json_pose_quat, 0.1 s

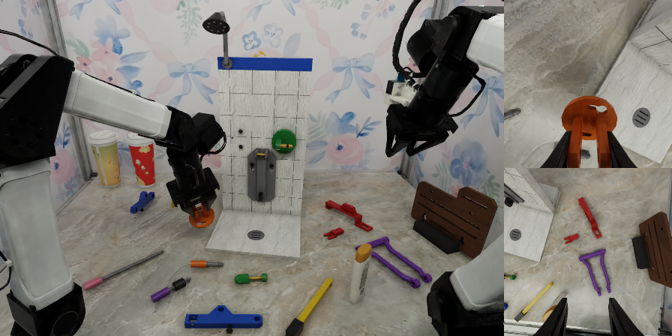R 251 -288 274, 46 6 -88, 11 -99 -1, 39. L 325 123 101, 39 -7 -92, 37 -90 22, 32. Camera -317 18 484, 92 -2 -40, -2 -100 1
{"right": {"position": [0.251, -0.288, 0.274], "rotation": [0.016, -0.969, -0.052, -0.240], "gripper": 0.039}, "left": {"position": [0.325, 0.123, 0.101], "rotation": [0.077, 0.958, 0.206, 0.185], "gripper": 0.032}}

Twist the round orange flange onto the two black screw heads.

{"right": {"position": [0.251, -0.287, 0.274], "gripper": 0.040}, "left": {"position": [0.350, 0.106, 0.143], "rotation": [0.142, 0.910, 0.224, 0.318], "gripper": 0.021}}
